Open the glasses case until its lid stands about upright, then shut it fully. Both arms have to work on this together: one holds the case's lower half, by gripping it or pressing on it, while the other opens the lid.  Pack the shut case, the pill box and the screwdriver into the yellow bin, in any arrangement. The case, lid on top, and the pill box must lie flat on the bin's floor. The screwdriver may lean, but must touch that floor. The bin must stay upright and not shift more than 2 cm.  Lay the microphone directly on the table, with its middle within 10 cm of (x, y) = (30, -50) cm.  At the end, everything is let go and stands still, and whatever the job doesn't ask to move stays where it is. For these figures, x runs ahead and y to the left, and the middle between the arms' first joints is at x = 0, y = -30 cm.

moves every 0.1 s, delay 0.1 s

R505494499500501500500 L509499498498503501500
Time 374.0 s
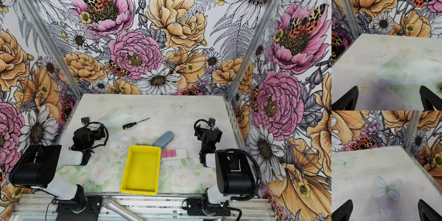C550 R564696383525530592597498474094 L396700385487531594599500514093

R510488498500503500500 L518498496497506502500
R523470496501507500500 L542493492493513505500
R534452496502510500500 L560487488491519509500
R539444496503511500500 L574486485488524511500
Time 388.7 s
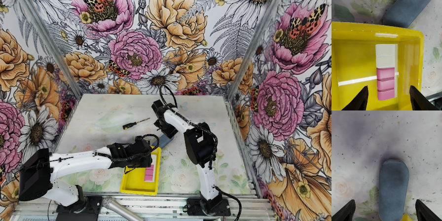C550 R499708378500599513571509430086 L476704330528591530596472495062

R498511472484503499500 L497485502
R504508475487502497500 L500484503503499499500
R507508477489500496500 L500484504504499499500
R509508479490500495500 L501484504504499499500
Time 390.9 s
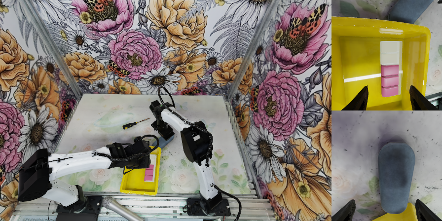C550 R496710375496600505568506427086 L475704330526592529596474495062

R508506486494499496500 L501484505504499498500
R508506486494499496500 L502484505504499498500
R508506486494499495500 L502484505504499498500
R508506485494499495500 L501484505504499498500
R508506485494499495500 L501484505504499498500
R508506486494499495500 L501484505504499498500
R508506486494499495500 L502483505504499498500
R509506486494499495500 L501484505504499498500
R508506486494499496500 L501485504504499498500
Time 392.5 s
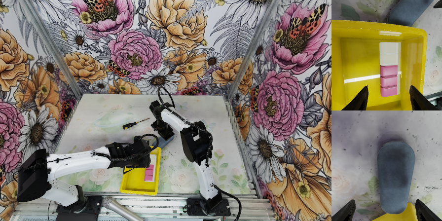C550 R496710375496600504568506427086 L475703330526592530596474496062

R508505487495499496500 L501490503
R506505490496500497500 L500493502
R505505493497500497500 L500497501
R504504494497500498500
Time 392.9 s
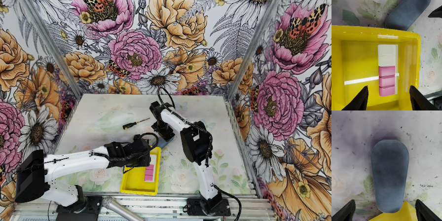C550 R497710373498600501568502427086 L475700331527591532596473496062

R504504495
R503504496
R503503497
R502503497
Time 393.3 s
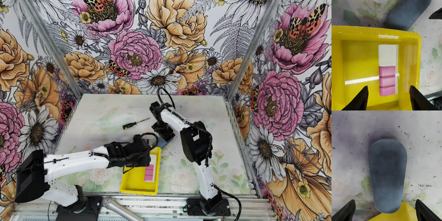C550 R497711372499600500568501427086 L475700331527591533596473496062

R502503497
R502503497
R502503497
R502506497
R502510497
R502519497
R501527498
R499530500
R498528502
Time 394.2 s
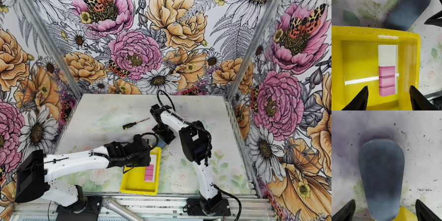C550 R498717370501600497568497427086 L475700331527591533596473496062

R496520504
R496514504503499501500
R496507504503499501500
R498504502
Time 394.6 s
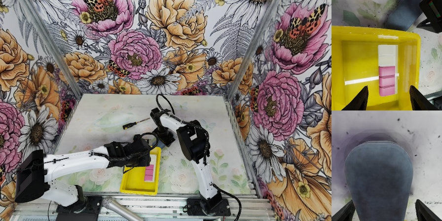C550 R498722371500600498569499427086 L475700331527591533596473496062

R499503502
R501503501
R501502501
R501502500
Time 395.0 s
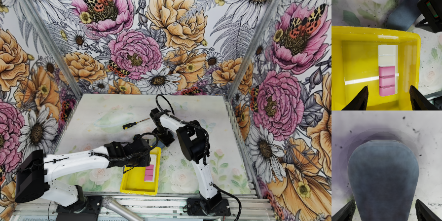C550 R497722371500600499569499427086 L475700331527591533596473496062

R501502500
R501502500
R501502500
R501502500
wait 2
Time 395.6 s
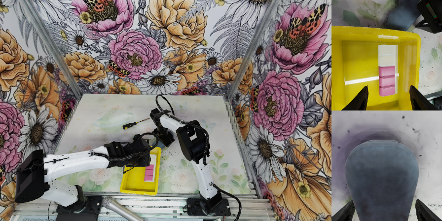C550 R497723371500600499569499427086 L475700331527591533596473496062

hold
hold
hold
hold
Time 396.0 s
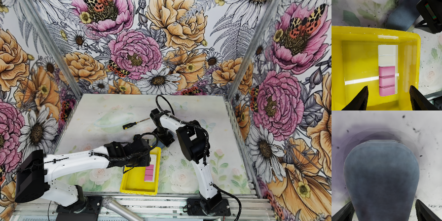C550 R497723371500600499569499427086 L475700331527591533596473496062

hold
R501499501500500500460
R500499501500500500460
R500499501500501500461
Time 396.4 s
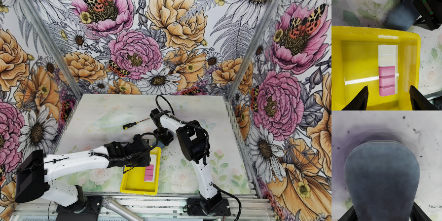C550 R497723371500600499569500427060 L475700331527591533596473496062

R500499500500501500468
R500499501500500500468
R500499501500500500468
R500493500
R500486500
R507476503
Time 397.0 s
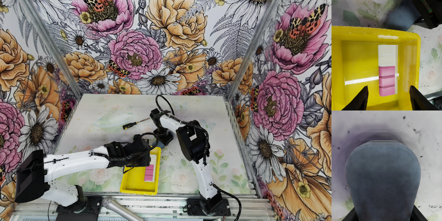C550 R498723371500600499569499427060 L475700331527591533596473496062

R513466507
R534467519502499501490 L506497506501501500500
R552471529503497502490 L511493512503502500500
R569475535503497502490 L527485528507505500500
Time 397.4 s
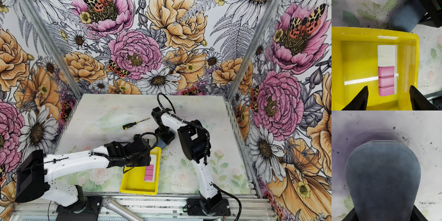C550 R505720373501600496569497428060 L477698332528590533596472495062

R573479536503495501490 L538481541510507501500
R570481534503492501490 L550483551513510502518
R567482534504490501490 L554488556515511502518
R561485535504490501490 L557498556517512503510
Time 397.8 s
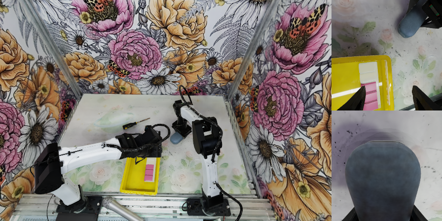C550 R531718384501600497568498427060 L494692345532586540595472485079

R557492531502490501490 L561503556519513502500
R539504521500491500490 L561511553522515501500
R525512512499493500490 L561517551525516500500
R511514505500495501490 L556531545529519499500
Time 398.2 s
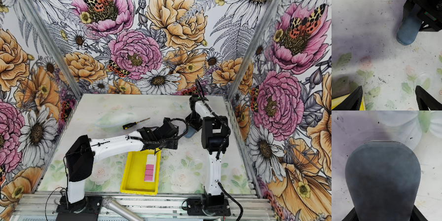C550 R548719391501600498572498430060 L513697360536579550592478468080

R500513506501495501490 L555540541534521498500
R499510505502497502490 L548542534535521497500
R499509505 L542542529535521497500
R499505503 L533527521529517496500
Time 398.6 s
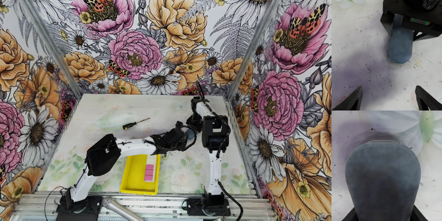C550 R548722391501600498574498433060 L526716370546565560584491446080

R499502503 L527511516524513495500
R499501503 L519494510517509494500
R499501502 L513488507512505494500
R499500502 L507491504507503495500
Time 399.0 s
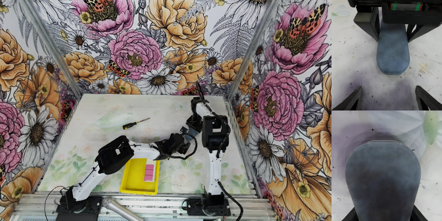C550 R548723391501600499574498433060 L532720373554554565578498437080

L504497502505502497500
L502500500503502498500
L501502500503502498500
L501502500503502499500
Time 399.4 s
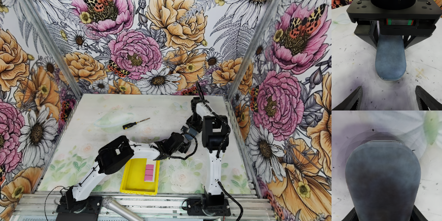C550 R548723391501600499574498433060 L532718374555552566577499436080

L501502500502501499500
L501503499
L500503499
L501503499
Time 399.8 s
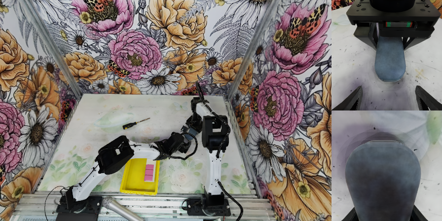C550 R547723391500600499575499434060 L533718374555551566577499436080

L500503500
R500499502 L500503500
L500503500
R500499502500500500514 L502505502
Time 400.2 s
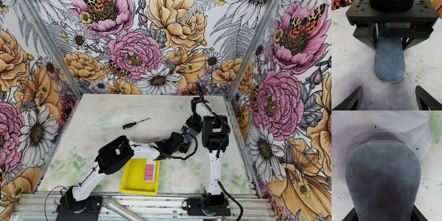C550 R547723391499600499575499434060 L533718374555551566577499436080

R500499502500500499513 L504506503
R500499502500500499512 L509510508
L514511514
R503497502 L516508516502502498500
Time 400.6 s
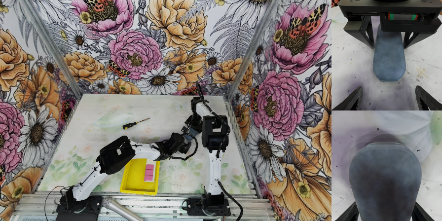C550 R547723392499600499575500434072 L535721375555551566577499436080

R505495503 L514507515
R507493504 L510506511
R507492503 L507506509
R507495500 L503505507
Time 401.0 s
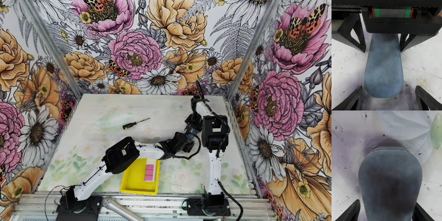C550 R548721394499600501575501434072 L539723377556550566577499436080

R505498498 L501504505
R503500496 L500503504
R502500496 L501502504
R502500497 L501503504
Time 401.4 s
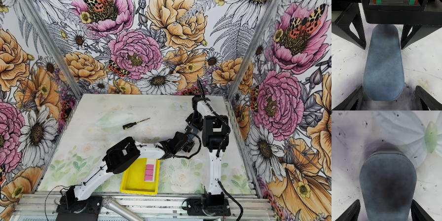C550 R548720394499600500575501434072 L539723378556550566577499436080

R503500498 L501502504
R503500498 L501502504
R502500498 L501502504
R502500498 L501502504
R502500498 L501502504
R502500498 L501502504
R503500498 L501501502
R502500498
